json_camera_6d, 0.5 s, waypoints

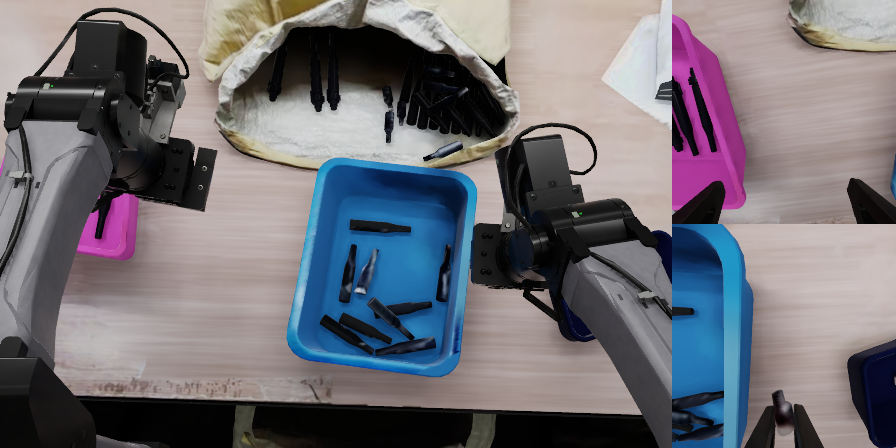R 200 46 749, 4 13 99, 100 6 -5, 15. L -199 -49 732, 4 15 99, 99 15 -6, 91. Camera 812, 0 -37 -93
{"right": {"position": [0.200, 0.046, 0.749], "rotation": [0.067, -0.989, 0.132, 0.997, 0.061, -0.049], "gripper": 0.015}, "left": {"position": [-0.199, -0.049, 0.732], "rotation": [0.161, -0.977, 0.141, 0.986, 0.154, -0.061], "gripper": 0.091}}

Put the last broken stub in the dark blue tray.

{"right": {"position": [0.254, 0.048, 0.739], "rotation": [-0.659, -0.752, 0.021, 0.731, -0.633, 0.255], "gripper": 0.000}, "left": {"position": [-0.199, -0.049, 0.732], "rotation": [0.161, -0.977, 0.140, 0.986, 0.154, -0.061], "gripper": 0.092}}
